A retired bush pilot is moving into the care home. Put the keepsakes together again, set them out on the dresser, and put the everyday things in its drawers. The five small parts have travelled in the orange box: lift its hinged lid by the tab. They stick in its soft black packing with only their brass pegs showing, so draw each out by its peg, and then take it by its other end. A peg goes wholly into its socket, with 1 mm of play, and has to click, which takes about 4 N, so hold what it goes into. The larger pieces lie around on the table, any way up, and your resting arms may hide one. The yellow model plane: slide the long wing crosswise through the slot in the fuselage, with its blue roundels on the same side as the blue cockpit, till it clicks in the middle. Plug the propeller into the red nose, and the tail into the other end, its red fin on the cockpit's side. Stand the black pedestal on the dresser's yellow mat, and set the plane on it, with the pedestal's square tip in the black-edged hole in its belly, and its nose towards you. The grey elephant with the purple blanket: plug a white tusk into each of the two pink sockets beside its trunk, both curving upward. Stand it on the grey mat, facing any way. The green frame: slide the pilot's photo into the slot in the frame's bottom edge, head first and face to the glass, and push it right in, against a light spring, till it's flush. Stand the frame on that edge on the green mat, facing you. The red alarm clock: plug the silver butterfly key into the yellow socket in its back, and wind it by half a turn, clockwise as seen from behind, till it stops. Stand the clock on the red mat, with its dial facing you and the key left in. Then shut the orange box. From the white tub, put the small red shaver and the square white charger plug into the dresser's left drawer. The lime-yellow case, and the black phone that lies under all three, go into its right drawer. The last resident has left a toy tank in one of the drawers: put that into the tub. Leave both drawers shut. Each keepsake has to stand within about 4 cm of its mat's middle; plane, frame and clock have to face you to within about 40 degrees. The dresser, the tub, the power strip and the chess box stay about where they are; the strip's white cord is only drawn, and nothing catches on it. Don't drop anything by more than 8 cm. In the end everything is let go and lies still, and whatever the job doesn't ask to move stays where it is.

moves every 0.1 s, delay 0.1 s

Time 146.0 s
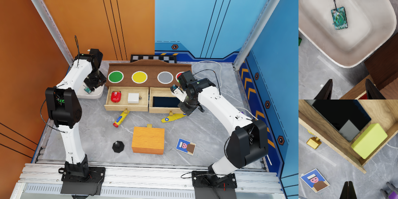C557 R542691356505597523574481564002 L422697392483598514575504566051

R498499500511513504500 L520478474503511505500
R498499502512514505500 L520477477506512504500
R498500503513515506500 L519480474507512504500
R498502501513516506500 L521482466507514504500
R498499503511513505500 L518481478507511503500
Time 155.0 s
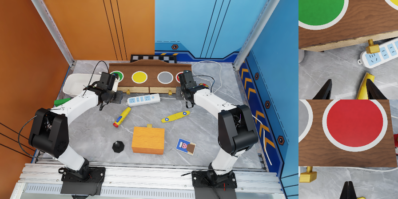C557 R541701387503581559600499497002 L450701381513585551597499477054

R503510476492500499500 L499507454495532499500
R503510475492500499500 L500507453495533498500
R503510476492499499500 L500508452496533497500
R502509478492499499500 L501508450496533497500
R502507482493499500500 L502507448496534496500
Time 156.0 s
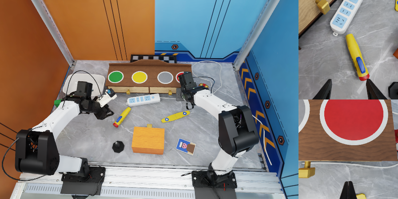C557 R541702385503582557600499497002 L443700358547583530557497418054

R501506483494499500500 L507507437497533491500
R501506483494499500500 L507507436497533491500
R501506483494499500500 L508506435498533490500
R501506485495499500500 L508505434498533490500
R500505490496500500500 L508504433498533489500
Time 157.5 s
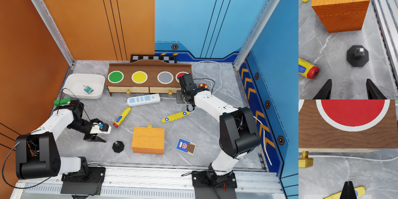C557 R542703381503585553600498497002 L441707326565576492482504402054

L516503478492500494500
L514502478491499494500
L513501479491498494500
L511498480491498494500
L511498479491499494500
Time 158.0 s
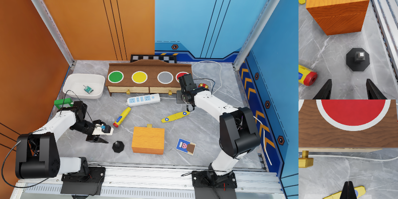C557 R542703381503585553600498497002 L444709326565575491481505402054

L510497478491499495500
L510497478491499495500
L509497477490499495500
L509498477490499495500
L508498477490499494500
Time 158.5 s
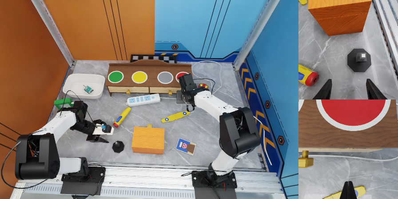C557 R542703381503585553600499497002 L444709326565575492481506402054

L508498477490499494500
L509498477490499494500
L509498477490500495500
L509498477490500495500
L508498477490499495500
L508498477490499495500
L508498477490499495500
L508498477490499495500
L508498477490500495500
L507497480491500495500
L506497485493500496500
L504497487494500497500
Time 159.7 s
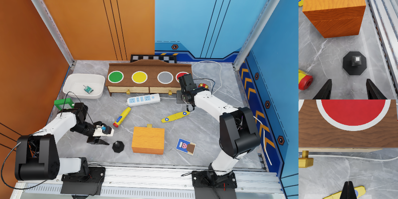C557 R542703381503585553600499497002 L445709323567573490482503402054

L504498488494500498500
L503498488494500498500
L503498488495500498500
L503498489495500498500
L503498489495500498500
L503498489495500498500
L503498489495500498500
L505499489495500498500
L506500488495500498500
L508502488495500498500
L509503490497500498500
L510504492498500498500
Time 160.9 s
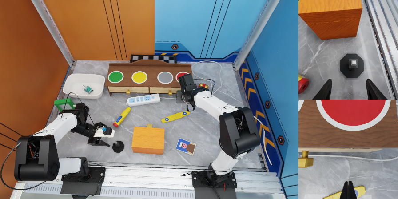C557 R542703381503585553600499497002 L446710322567573488481501402054

L510504493
L508502494
L506501495498499498500
L505501495498499498500
L505501494498499498500
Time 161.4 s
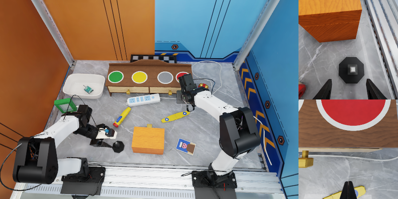C557 R542703381503585553600499497002 L449711321568573488481502402054

L504500494497499499500
L503499494497499499500
L502499494497500499500
L502499494497500498500
L502499494
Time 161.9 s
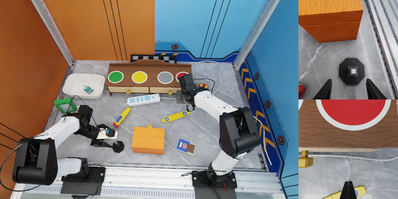C557 R542703381503585553600498497002 L449711321568573489482502402054

L502499494
L502499494
L502499494
L502500494
L501500494
L500500495
L500500496
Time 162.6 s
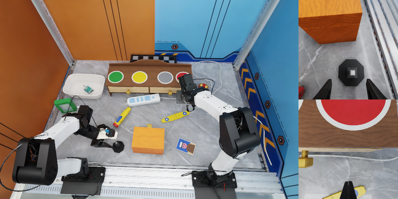C557 R542703381503585553600498497002 L450711320569572489482502402054

L500500496
L500500496
L500500496
L500501496
L500501496
L500501497
L500500497
L500500497
R500500500500499500505 L500500498
L500500498
hold
L500500498
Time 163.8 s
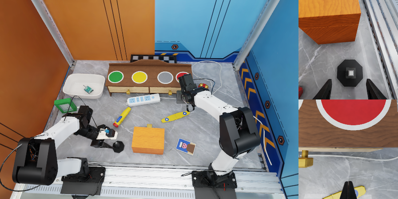C557 R542703381503585553600499497002 L450711320569571488482501402054

L501502498
L503503498
L506506497
L508508498
L508509501
L507508504
L506506505
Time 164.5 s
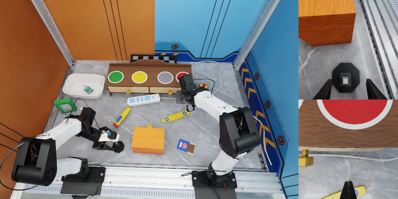C557 R541704381503585553600499498002 L452713317569571485481499402054

L506506505
L507506504
L507506504
L505505504
L503503505
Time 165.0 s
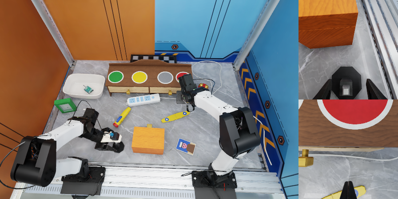C557 R541704381503585553600498498002 L454715317569571486481499402054

L501502505
L501501504
L501501503
L501501503
L501501503
L501501503
L501501502
L501501502
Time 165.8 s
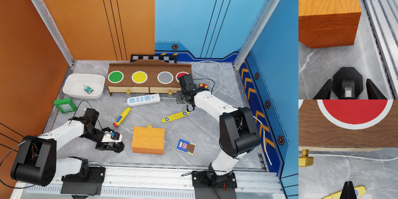C557 R541704381503585553600498498002 L454716318569571487482499402054

L501501502
L501501502
hold
hold
L501501501501500500460
L501501501501500500460
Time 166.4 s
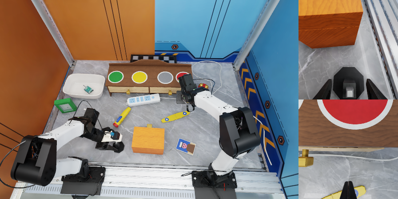C557 R541704381503585553600498498002 L454716318569571487482500402045

L500501501501500500464
L500500501500500501484
L500500501500500501484
L500500501500500501484
hold
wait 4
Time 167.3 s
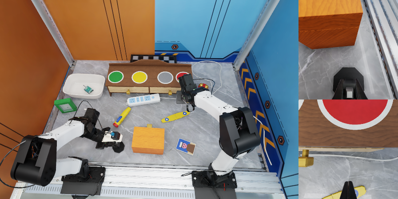C557 R541704381502585553600499498002 L455716318569571487482500402017

L499498501
L499489501
L499479502
L500468513501496502490
L502461523501493503490
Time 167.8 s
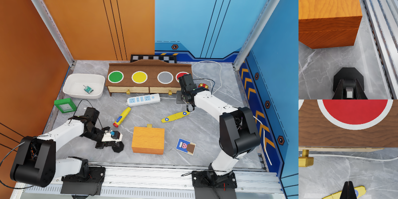C557 R541704381502585553600499498002 L454713319568572487482499402017

L503464531500489504490
L503470535498486506490
L502475537497484507490
L501484528497487505490
L501483531498486505490
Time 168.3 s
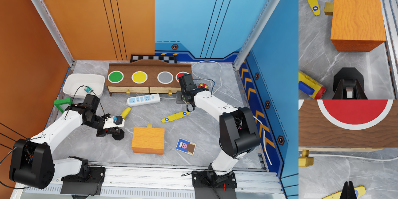C557 R541704381502585553600499498002 L457701331565576496495499400017

L501482534499485505490
L503476543501483505490
L502480535503487504490
L503481536503485503490
L503481539502484504490
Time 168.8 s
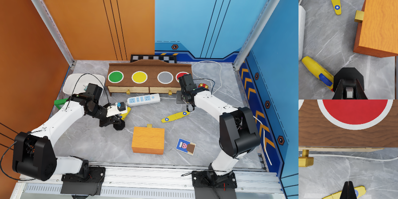C557 R541704381502585553600499498002 L458695341560580503512495401017

L504478545503482504490
L505474550505480504490
L505474550505479503490
L504476547505480503490
L504476551506479503490
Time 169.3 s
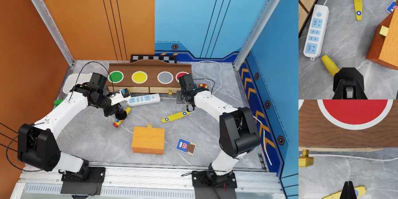C557 R541704381502585553600499498002 L461689354553584513532494406017

L504475552507477503490
L504477548507479502490
L504476550508478501490
L505476553509476501490
L504477547509480501490
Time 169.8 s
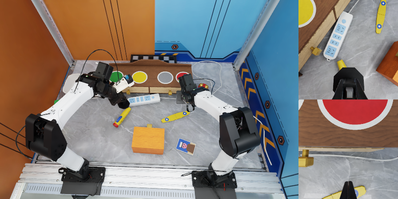C557 R541704381502585553600499498002 L464684368545586524554495416017

L505476550510478500490
L505475552511475500490
L503477546511479499490
L505477548511478499490
L504475551512475498490
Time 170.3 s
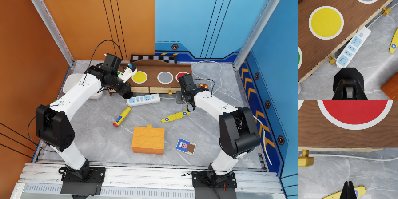C557 R541704381502585553600499498002 L468681380536587535572498431017

L507474558513472498490
L508476558514470498490
L508478557515469497490
L507480556515468497490
L507481555517467496490
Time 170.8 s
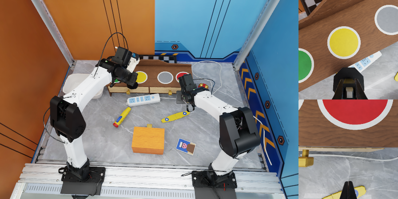C557 R541704381502585553600499498002 L474679395524585547589501455017

L506481554518467496490
L501480541516475497490
L500482538516477497490
L499483535517479497490
L500483534517481497490
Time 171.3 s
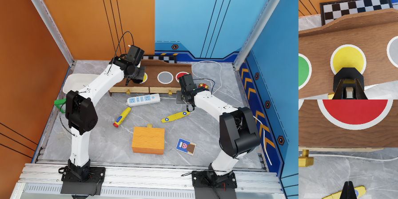C557 R541704381502585553600499498002 L479681406510581557598501481017

L500488528515486498490
L498488524514490498490
L496486523514492498490
L495488521513493499490
L495491519512494500490
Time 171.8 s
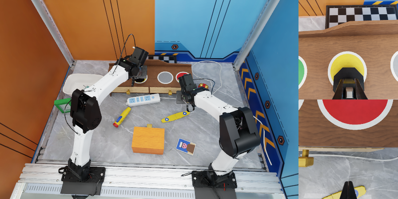C557 R541704381502585553600499498002 L481684409505579562600500492017

L495491518511495500490
L496490518511495500490
L496490517511496500490
L496489517511496500490
L496488516510496500490
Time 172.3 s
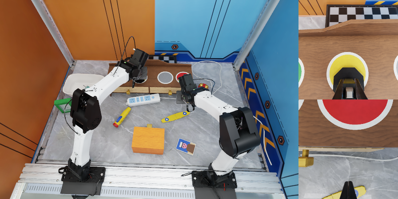C557 R541704381502585553600499498002 L481686410505578563600500493017

L495487515510496500490
L495487514509496500490
L495487514509496501490
L494487514509496501490
L495487514509496501490
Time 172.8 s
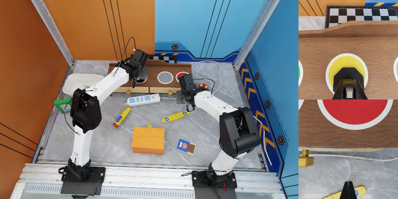C557 R541704381502585553600499498002 L481687411505577563600499494017

L494487514509496501490
L494487514509496501490
L494487514509496501490
L494487514509496501490
L494487514509496501490
L495487513508497500490
L497488511507498500490
L499490507505499500490
L499492505504499500490
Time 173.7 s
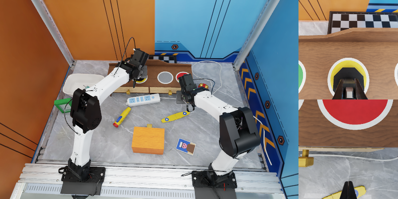C557 R541704381502585553600499498002 L480685412503574567600500496017

L499493504503499500490
L499493504503500499490
L499494504
L500494504
L501493503
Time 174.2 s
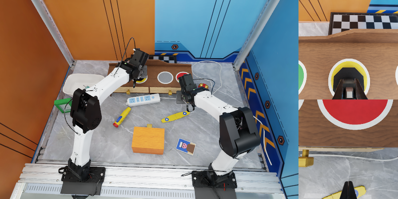C557 R541704381502585553600499498002 L480685413502574568600501496017

L501492504503500499490
L500492504
L500492504
L500492504
L500492504
L500493504
L500496504
L500499504
L500500503
L500500503
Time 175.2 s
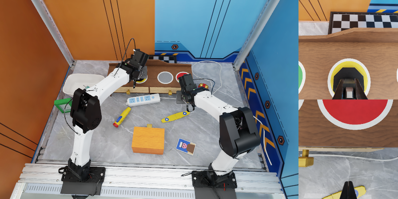C557 R541704381502585553600499498002 L480687413502574568600501496017

L500500504
L500500500500500500490
L500500500500500500490
hold
hold
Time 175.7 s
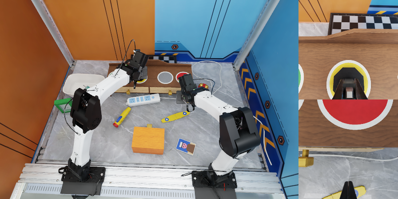C557 R541704381502585553600499498002 L480687414502572569600500497017

R500500497500499500540 L499500500500500500538
R501499494499497500540 L499500500500500500538
R503499482497490499540 L499500500500500500530
R504498472496484498540
R506499461494478497540 L498501499
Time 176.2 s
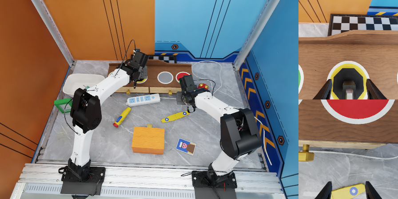C557 R541704378501585552600498502060 L480687414502572570600500497053

R508501456493474496520 L499501498
R507504453492472496505 L499499496
R506506451491471496500 L500498494
R505507450491470496500 L499489486
R505507448491469496500 L498479479
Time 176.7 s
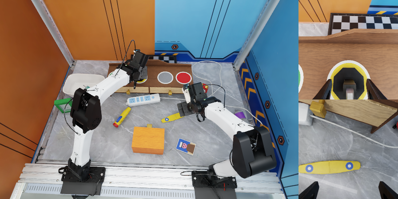C557 R544702363490588546595495531090 L480688414502572569600500497054

R503507462493477497500 L499476480
R503507460493477498500 L491472476500500499540
R503508457493476498500 L481474472498499500540
R504508463493481499500 L480484475497499501523
R502506465493481499500 L474489477496499500500
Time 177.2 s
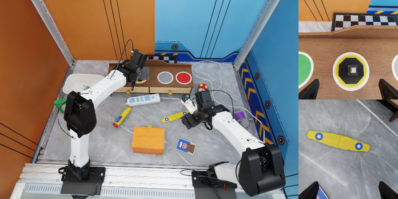C557 R546703348481591538583494556090 L478681407502572569600500497093

R502507467493482499500 L466495479495498500500
R503508462493481499500 L456499477493498500500
R502507467493485500500 L466497482494499499500
R502507467493484500500 L469496482495501499500
R502507465493483500500 L470498481495502499500
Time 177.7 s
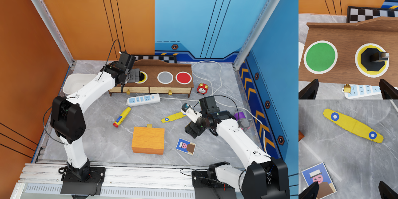C557 R547704339477592532570493571090 L464680401498575566600501502094

R503508460493482500500 L464502477493502499500
R502506466493485500500 L470499483495501498500
R502507466493485500500 L471499483495502498500
R502508464492484500500 L470501481495503498500
R503509459492482500500 L464504479494502499500
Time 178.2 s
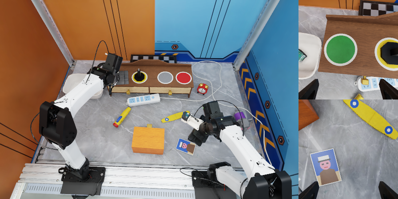C557 R549705329473593525556494582090 L450681396496579562600501505094

R501507465492485501500 L472501483495502499500
R500511470492487501500 L473500483496503498500
R500515473492489501500 L472503481495503498500
R500519473493490501500 L464505478494503498500
R499515478494492502500 L473501483496503498500
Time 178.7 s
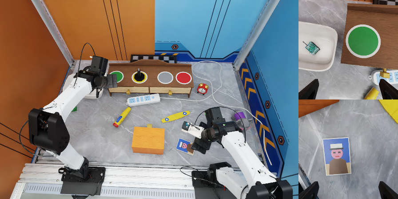C557 R550708321472594518543495590090 L435682391495582557600501508094

R498512484495495502500 L475502481496503498500
R497511490496497503500 L475503479496503498500
R497513492496498503500 L469505476495503497500
R497511493496499503500 L474503481496502498500
R497506495496499503500 L476503480496503498500
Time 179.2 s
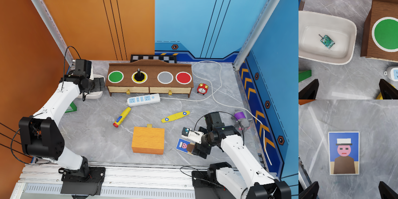C557 R550713317471595515538497592090 L420684386493584554599501512094

R496503495496499503500 L477505478496503498500
R496503494496499503500 L471507474496503497500
R496502493496499503500 L476504478497502497500
R497502493495499502500 L478504479497503497500
R497502492495499502500 L479505479497504497500
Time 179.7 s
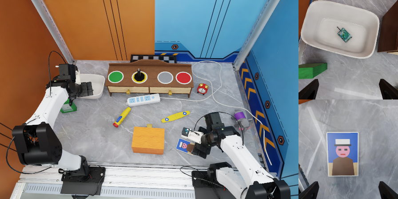C557 R550714318471594516538496592090 L407686380490585551599502516094

R497502492495499502500 L473507475497503497500
R497502492495499502500 L479505479497503497500
R497502492495499502500 L481505479498503497500
R497502492495499502500 L480505479498503497500
R497502493496499502500 L474507475498502497500
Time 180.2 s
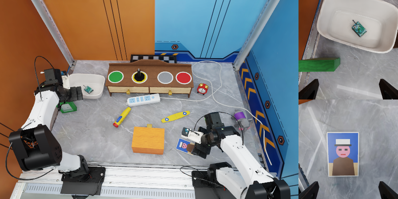C557 R550714318471594515538497592090 L393688373489587548598502518094

R498501494497499502500 L480504481499503497500
R499501496 L484506483499504497500
R499501496 L487507485500505496500
R500501496 L486508485500504496500
R500501496 L487506488500503497500
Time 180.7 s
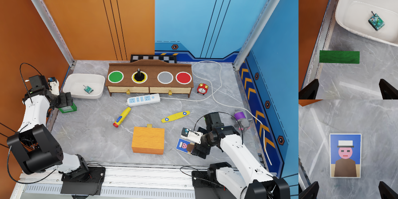C557 R549714317469594514537498593090 L381691366488588546597502522094

R500501496 L496503494501504497500
R500501496 L501506500502505497500
R500501496 L503510503501504497500
R500501496 L503512505501504496500
R500501497 L502512506501503496500
